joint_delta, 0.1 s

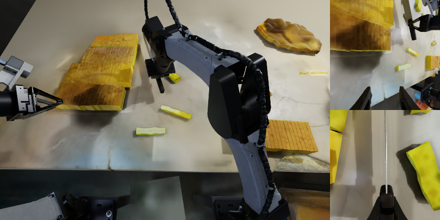R joints 30 140 123 -54 -2 15, 475 30 47, 26 20 -94, 27 -95 -12, 16. L joints 35 85 70 -73 43 29, 274 303 180, 41 -54 -73, -4 -82 58, 42. Camera 64 -7 557, 45 1 -89, 0 -100 -1

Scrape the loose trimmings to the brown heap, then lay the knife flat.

R486457401506517445484 L535518506451501532501
